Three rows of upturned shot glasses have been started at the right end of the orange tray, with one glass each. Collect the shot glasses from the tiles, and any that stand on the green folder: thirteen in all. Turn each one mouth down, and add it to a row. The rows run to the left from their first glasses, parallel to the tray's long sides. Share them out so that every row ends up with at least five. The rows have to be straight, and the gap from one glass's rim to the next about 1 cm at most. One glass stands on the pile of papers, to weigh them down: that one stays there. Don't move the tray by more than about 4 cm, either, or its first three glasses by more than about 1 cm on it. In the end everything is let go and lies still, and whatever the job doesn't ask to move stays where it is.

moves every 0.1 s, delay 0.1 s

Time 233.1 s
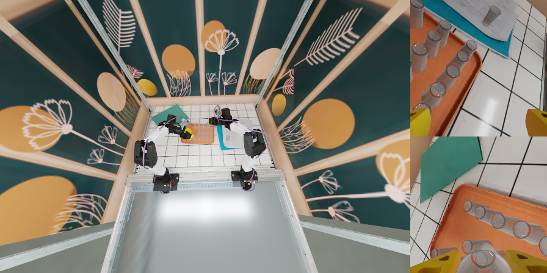C561 R506699395426550544566564538031 L471697365587549509536452420069

R500447460509499531490 L519453493499492470500
R500447458509499531490 L521452492501493470500
R500447457510499531490 L521450491502493470500
R499447455510498531490 L520448490503493470500
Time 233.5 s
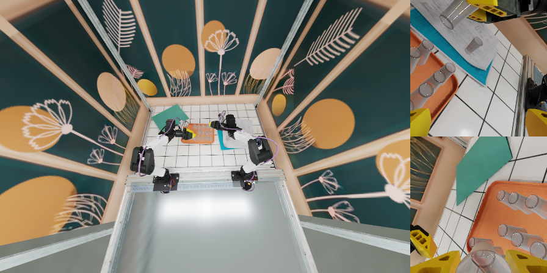C561 R507694383417531546550579536031 L476693362594530517533435431069

R499448454510498531490 L520446489503492469500
R498448452510498532490 L519445489504490469500
R497449450510498532490 L518445490504488469500
R497450450510499531490 L516446491505486469500
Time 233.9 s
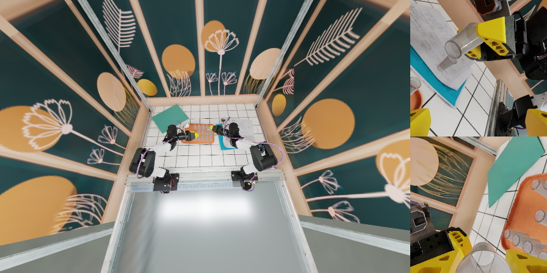C561 R507689371412511547529589535031 L483688358597510522521422441069

R500454464510501525490 L508453497507488475500
R499455472510502523490 L505461500505488477500
R498458477509504523490 L504467502504487478500
R499467479508503518490 L502473499504490482500
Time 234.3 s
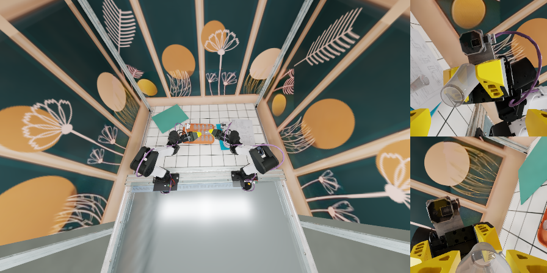C561 R505684362411495545513593536031 L489681356596494529512418444069

R503475486507503514490 L504477499505494487500
R508481494505504509490 L504478502507496490500
R509486495504504507490 L506481501508498492500
R508488494504503506490 L508481500508499493500
